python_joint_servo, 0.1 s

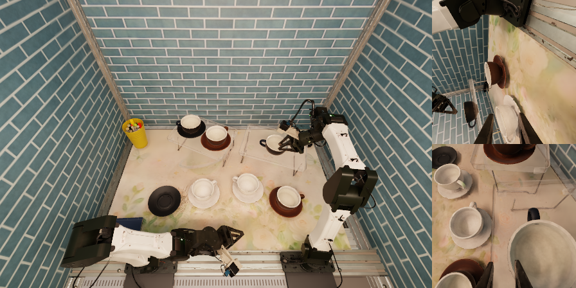R joints -7 111 111 -79 -43 -72, 408 -238 238, 22 66 -72, 94 -34 -3, 26. L joints -83 67 19 24 -10 85, 69 -32 123, 28 -87 -41, -12 39 -91, 27. Camera -132 57 892, 65 -1 -76, -1 -100 0
right.servo_j([-0.114, 1.939, 1.942, -1.384, -0.747, -1.260])
right.gripper.move(0.026)
left.servo_j([-1.452, 1.176, 0.325, 0.417, -0.169, 1.489])
left.gripper.move(0.027)

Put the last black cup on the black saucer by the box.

right.servo_j([-0.099, 1.946, 1.942, -1.323, -0.735, -1.220])
left.gripper.move(0.028)
